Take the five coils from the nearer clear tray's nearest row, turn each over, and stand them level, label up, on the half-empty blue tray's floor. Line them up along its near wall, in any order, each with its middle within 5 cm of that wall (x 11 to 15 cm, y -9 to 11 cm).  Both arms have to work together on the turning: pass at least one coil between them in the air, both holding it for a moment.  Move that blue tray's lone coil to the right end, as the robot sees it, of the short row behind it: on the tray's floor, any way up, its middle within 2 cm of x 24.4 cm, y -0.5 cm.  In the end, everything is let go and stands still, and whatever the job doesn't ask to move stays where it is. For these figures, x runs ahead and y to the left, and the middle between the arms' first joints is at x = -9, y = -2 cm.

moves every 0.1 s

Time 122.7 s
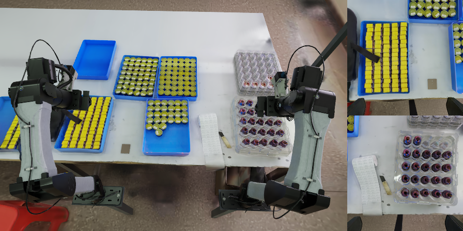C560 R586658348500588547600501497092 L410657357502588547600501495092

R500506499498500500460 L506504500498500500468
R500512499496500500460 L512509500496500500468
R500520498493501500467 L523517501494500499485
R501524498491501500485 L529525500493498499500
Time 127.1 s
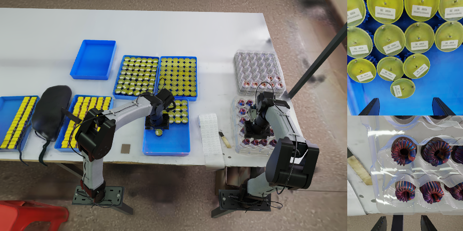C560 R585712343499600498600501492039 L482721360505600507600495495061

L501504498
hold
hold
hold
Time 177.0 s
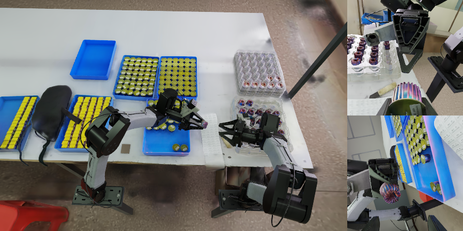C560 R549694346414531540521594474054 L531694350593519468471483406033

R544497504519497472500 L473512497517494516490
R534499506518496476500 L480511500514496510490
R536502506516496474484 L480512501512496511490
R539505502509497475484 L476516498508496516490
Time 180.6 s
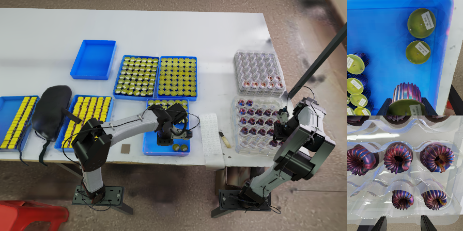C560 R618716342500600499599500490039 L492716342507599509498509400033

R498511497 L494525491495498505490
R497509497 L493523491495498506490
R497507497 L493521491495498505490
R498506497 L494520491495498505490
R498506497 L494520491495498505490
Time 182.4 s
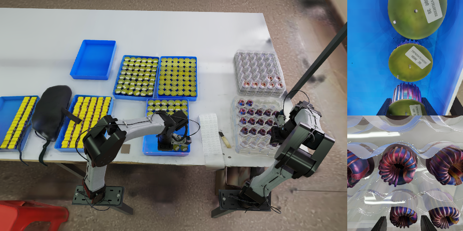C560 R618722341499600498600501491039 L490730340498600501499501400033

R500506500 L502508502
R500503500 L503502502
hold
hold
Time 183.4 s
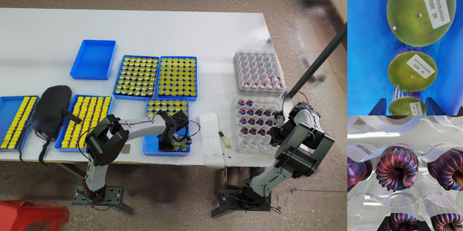C560 R618723341499600498600501491030 L490731340498600500499500400046

R500500499500500500490
R500500499500500500491 L500498501
L501498501
R502494501 L504488504502500497500
R503489503 L507478505504500494500
R503479503 L509466507507500491500
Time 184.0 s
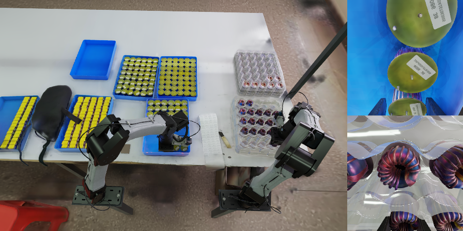C560 R618723341498600497600502491029 L490731340498600501499501400046

R505471506 L511454508509500488500
R506463507503501499490 L511454508507501485500
R507458509505501498490 L510461506503501484500
R501462512510504502490 L510471504498502481500
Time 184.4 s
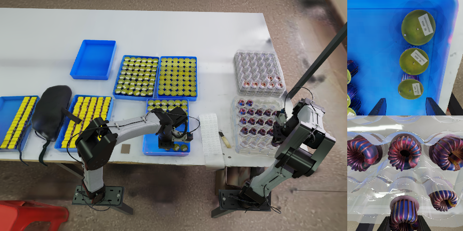C560 R617716340495600494600504491029 L494721341510599505499506400046

R494467513514508507490 L511476505496502477500
R479471513517511513490 L512478505494503475500
R470471515519513517490 L513479502493505475500
R460472516519514519490 L516479501493506474500
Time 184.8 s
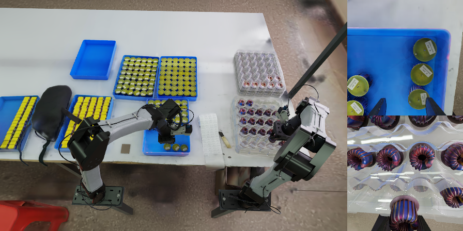C560 R611711343483598506598517486029 L499717345533594502500502400046

R452476512517513521490 L516478500493506475500
R461480510513511518490 L511480497495506480500
R460480510513510518490 L511479497496506480535
R455479512513509519490 L512478499496506479535
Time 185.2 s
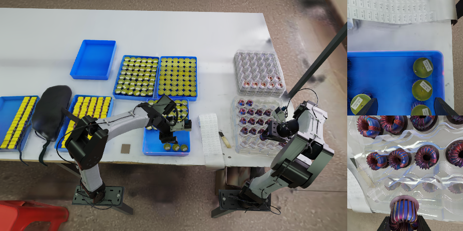C560 R599709343468593517591536479029 L504714347551586495497497400072

R460480511512507517490 L509479500497505481515
R460478514513507518490 L509479500496505481500
R457478514514507520490 L511480499496506479500
R460479512512506518490 L509481499497505482500
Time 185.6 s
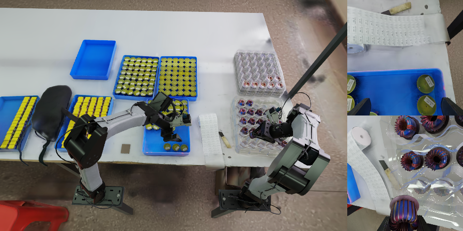C560 R588706345455585527583551479029 L509709349567574492493496400080

R458477512512505519490 L508483498495506482500
R456476512512505521490 L509484499495506481500
R460477510510504520490 L507487500495505483500
R458475509510504522490 L507492498493506484500
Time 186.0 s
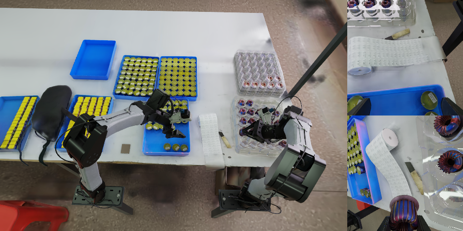C560 R576704347443575535574565481029 L513704351579560489488498401080

R455475510510503523490 L508494498492506483500
R459476507508503521490 L506495498492506486500
R457474507507502523490 L505494497491506486500
R455474507507502525490 L508491499492506483500
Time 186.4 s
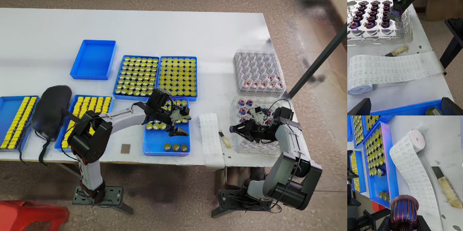C560 R565702350433561542563577488029 L518701353588545483482499402080

R459475504504501524490 L506492499492506485500
R457475501501500526490 L508495496489507487500
R456474502502499527490 L513493496490507486500
R461476499499499525490 L512494495490506488500
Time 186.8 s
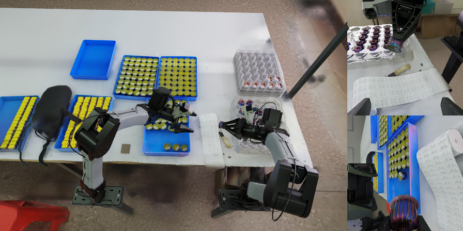C560 R552699352423544546548588496029 L524697355593528478477501403080

R465478495495498524490 L514493492489507489500
R470480496494498522490 L516493492489507490500
R472481495494497520490 L518495489489507491500
R478484493493498517490 L514497490490506495500
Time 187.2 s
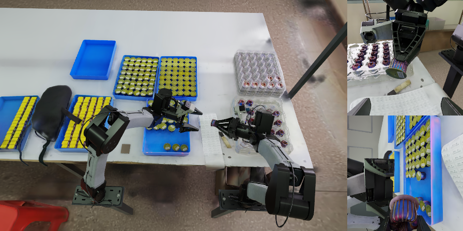C560 R544696353416531545533594497029 L529695354595513472472501404080

R482485494493497515490 L512495493491506495500
R485486495495497514490 L511491497494506493500
R486486496496497513490 L510491497494505493500
R487491494494496512490 L509494496493505496500
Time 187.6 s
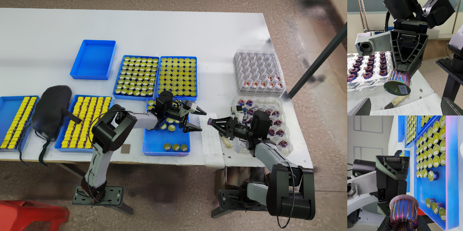C560 R540693353413521545523597499029 L533694354595504468468501405080

R488494495493496511490 L508495496493505496500
R491495495494496509490 L506495498495504497500
R491494496494496510490 L506496498495504496500
R490493496495495512490 L507495498496505493500
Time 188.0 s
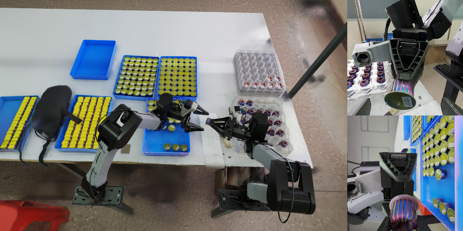C560 R538692353411515544516599499029 L535692354593496464464502407080

R490495496494495511490 L506497498495505495500
R493498494491496508490 L504501498493504500500
R495498495492497505490 L502499499495502502500
R496495496497497503490 L501495499
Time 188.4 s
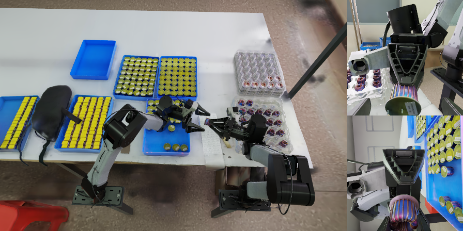C560 R537693353410511542510599494029 L536693353592493461461498408080

R497494497498497503490 L501495500
R497494497499497502490 L501495499
R497495497 L501495500
R498496499 L501496499
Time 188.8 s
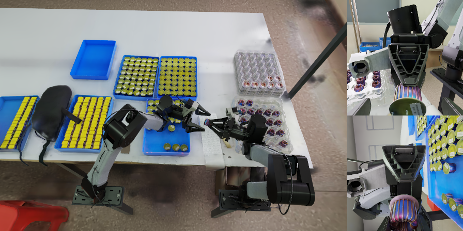C560 R536692352409510540508599492029 L536693353592493461461498408080

R499496500 L500496500
R500497501 L500497500
R500497501 L500497500
R500497501 L500497500
R501497501 L500497500
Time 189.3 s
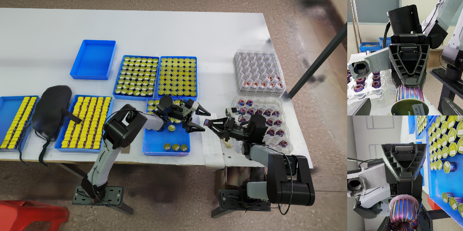C560 R536692352409510539508599492029 L536693353592493461460498408080

R501497501 L500497500
R500497502 L500497500
R501497502 L500497500
R501497502 L500497500
R501497502 L500497500
R501497502 L499498499500500499472
